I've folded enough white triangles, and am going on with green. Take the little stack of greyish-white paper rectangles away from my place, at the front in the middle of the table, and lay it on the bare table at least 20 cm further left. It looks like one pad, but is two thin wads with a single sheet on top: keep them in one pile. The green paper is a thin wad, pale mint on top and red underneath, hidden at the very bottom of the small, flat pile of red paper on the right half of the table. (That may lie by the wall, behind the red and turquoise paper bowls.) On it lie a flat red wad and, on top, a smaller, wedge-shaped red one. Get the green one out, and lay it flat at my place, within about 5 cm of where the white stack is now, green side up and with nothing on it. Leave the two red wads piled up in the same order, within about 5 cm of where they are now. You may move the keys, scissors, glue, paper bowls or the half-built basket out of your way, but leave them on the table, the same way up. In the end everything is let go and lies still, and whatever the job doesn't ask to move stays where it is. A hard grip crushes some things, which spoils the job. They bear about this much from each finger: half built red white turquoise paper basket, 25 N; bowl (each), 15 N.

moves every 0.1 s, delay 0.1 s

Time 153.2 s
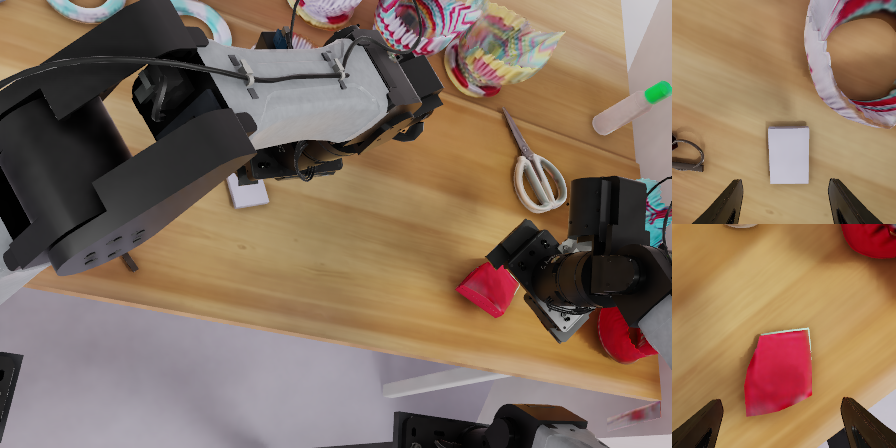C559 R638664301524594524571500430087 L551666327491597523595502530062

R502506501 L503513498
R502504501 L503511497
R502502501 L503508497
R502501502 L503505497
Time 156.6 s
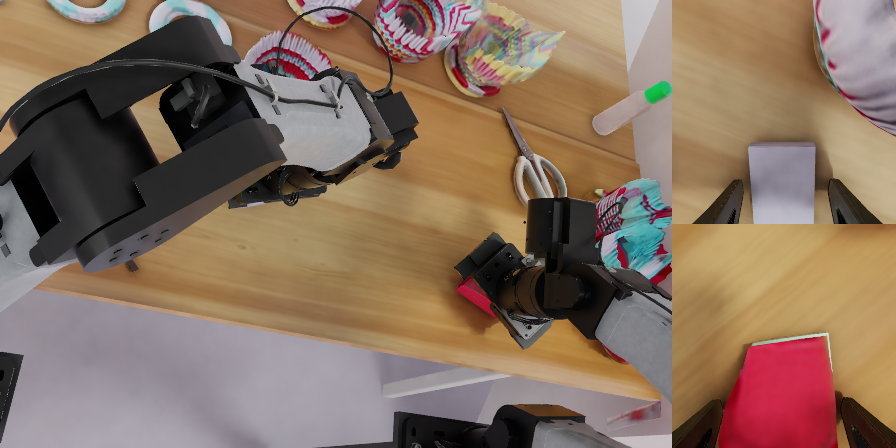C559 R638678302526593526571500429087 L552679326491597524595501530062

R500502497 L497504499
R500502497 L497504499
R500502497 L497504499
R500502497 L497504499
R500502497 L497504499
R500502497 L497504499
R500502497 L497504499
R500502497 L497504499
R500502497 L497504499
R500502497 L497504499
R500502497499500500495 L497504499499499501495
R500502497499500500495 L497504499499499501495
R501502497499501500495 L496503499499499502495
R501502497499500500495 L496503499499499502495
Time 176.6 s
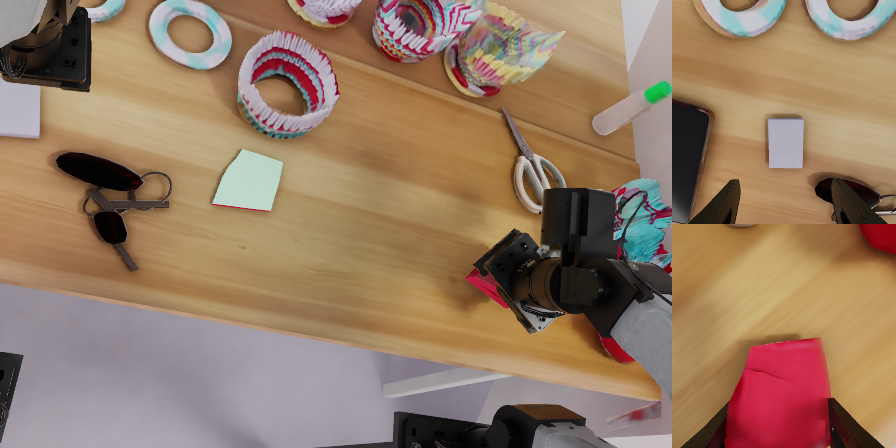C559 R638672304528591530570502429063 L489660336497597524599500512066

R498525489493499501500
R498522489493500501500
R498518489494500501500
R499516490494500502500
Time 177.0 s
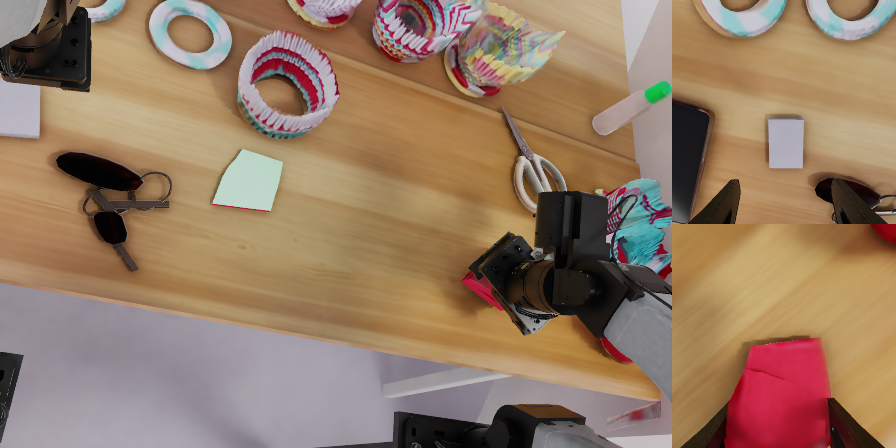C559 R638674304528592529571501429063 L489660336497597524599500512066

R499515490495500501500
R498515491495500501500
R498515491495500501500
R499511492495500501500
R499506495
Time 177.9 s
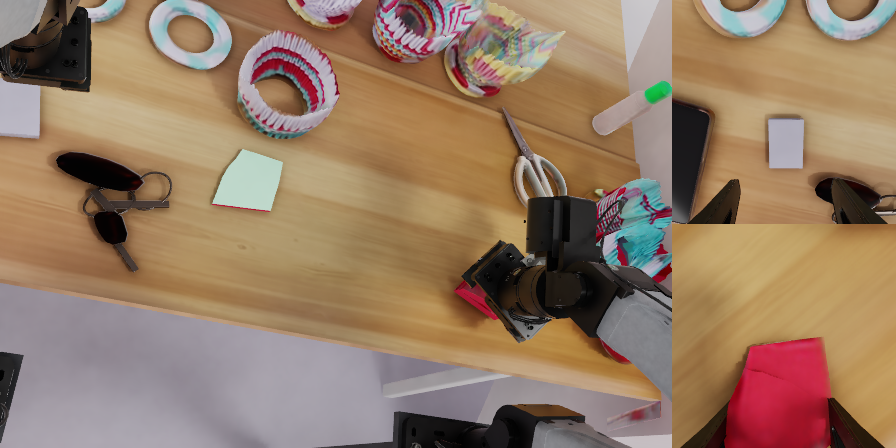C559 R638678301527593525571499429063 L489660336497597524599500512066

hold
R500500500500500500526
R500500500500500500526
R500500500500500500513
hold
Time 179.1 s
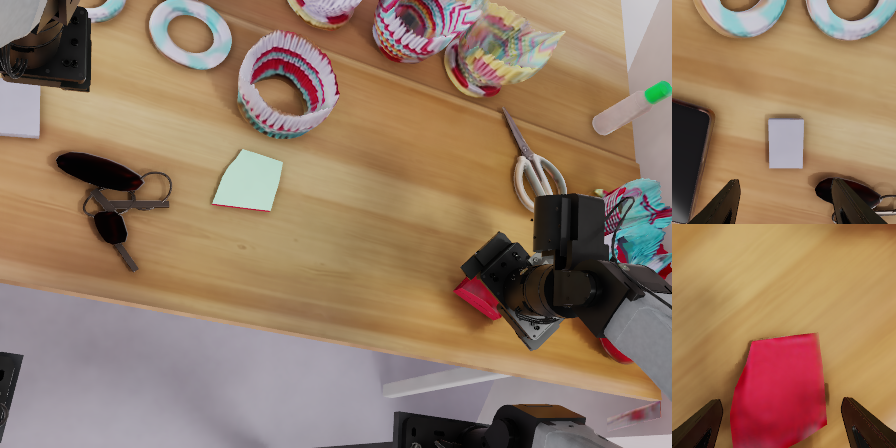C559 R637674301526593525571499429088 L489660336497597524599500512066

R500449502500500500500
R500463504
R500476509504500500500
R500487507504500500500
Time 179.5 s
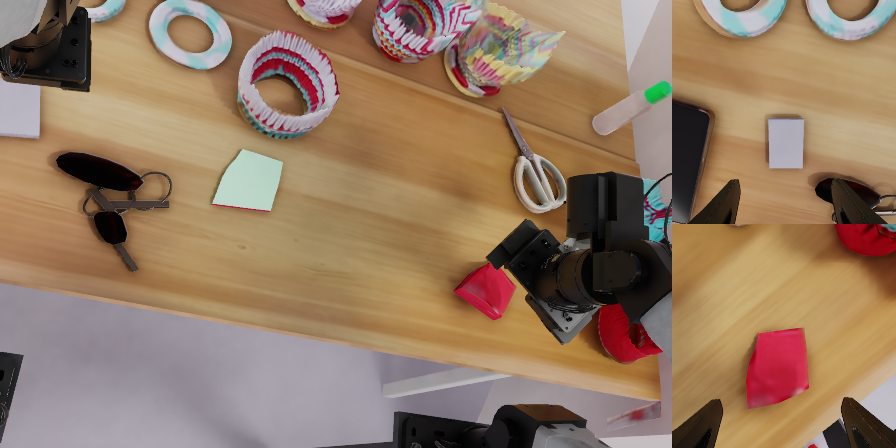C559 R637662300526594522571497429088 L489660336497597524599500512066

R500489505504500500500
R500489505504500500500
R500489505504500500500
R500491505
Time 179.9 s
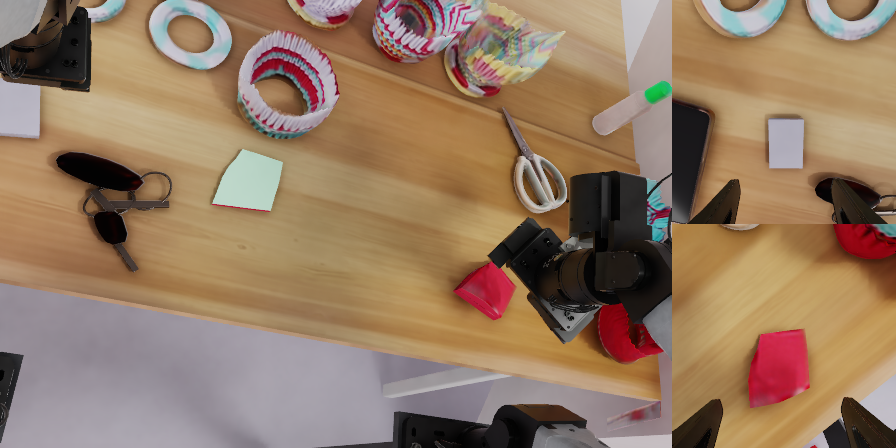C559 R637661300526594523571498429088 L489660336497597524599500512066

R500494503
R501497501
hold
hold
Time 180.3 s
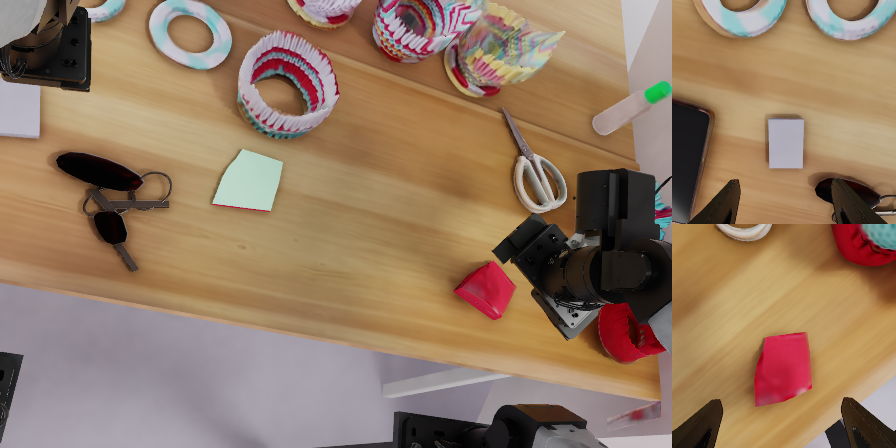C559 R637659301526593525571500429088 L489660336497597524599500512066

hold
hold
hold
hold
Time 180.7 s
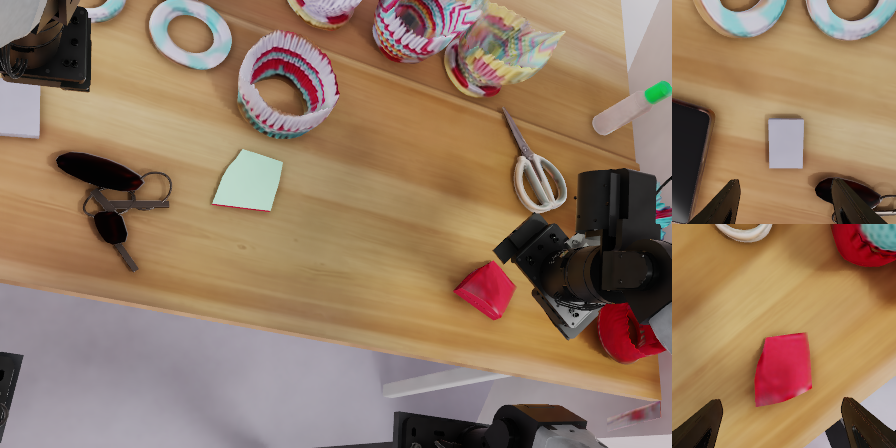C559 R637659301526593525571500429088 L489660336497597524599500512066

hold
hold
hold
hold
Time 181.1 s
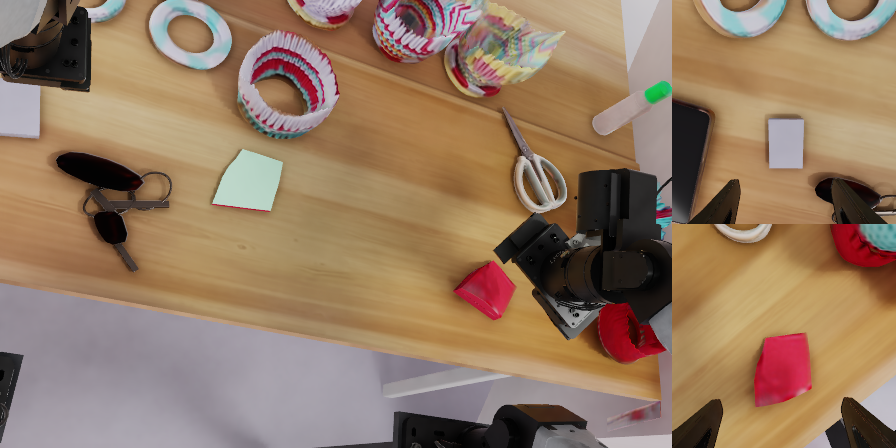C559 R637659301526593525571500429088 L489660336497597524599500512066

hold
hold
hold
hold
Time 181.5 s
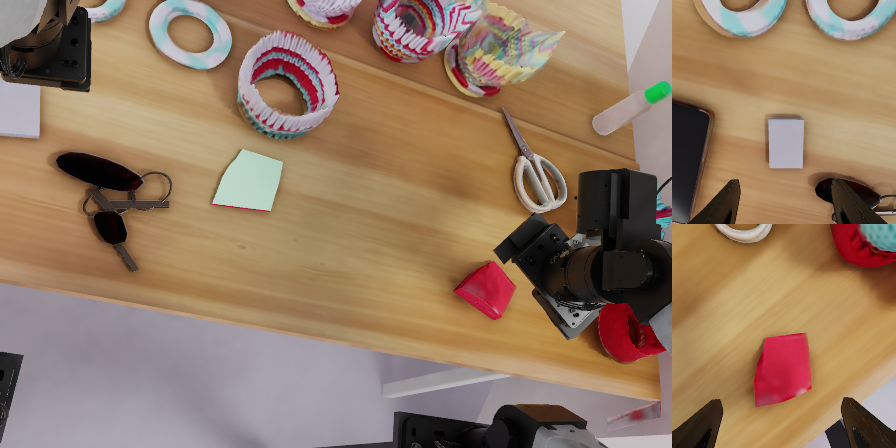C559 R637659301526593525571500429088 L489660336497597524599500512066

done
